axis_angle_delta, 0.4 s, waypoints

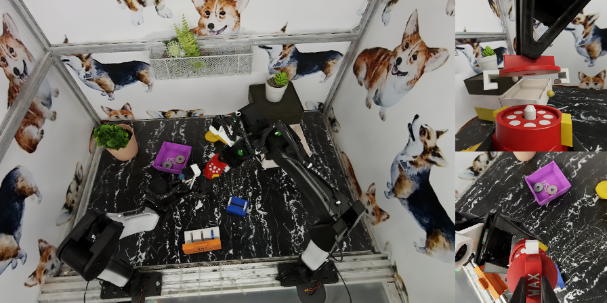R 304 -32 312, 26 57 -78, 72 -65 -23, 15. L 302 5 234, 42 -90 14, -88 -44 -17, 56. Camera -110 -26 954, 56 -3 -83, -6 -100 -1

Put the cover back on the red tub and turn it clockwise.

right position: -0.2 1.0 -1.4; rotation: 0.61 -0.76 -0.23 3.3; gripper: 0.0
left position: 0.0 0.0 0.0; rotation: -0.27 0.01 -0.96 0.2; gripper: 4.3
